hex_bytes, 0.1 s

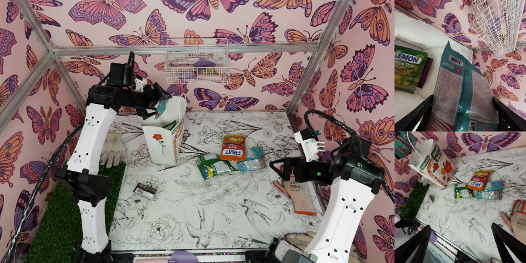R 267 584 340, -53 62 58, 85 42 32, 94. L -132 553 579, 66 60 46, 63 -77 9, 84. Camera 898, 0 78 63, 100 0 0

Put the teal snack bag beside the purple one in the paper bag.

8008008008008008000008017B685881C7CC87029B
